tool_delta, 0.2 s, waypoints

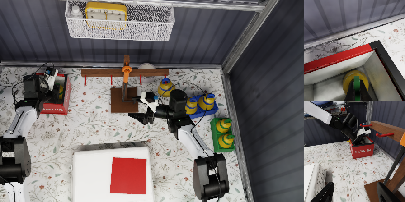R 45 992 439, -97 17 19, 20 4 98, 69. L -299 1127 580, 26 64 72, 94 -2 -33, 8. Camera 1205, 11 90 43, 99 -12 0

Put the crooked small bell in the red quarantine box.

R500500500500500500501 L500500500500500500515
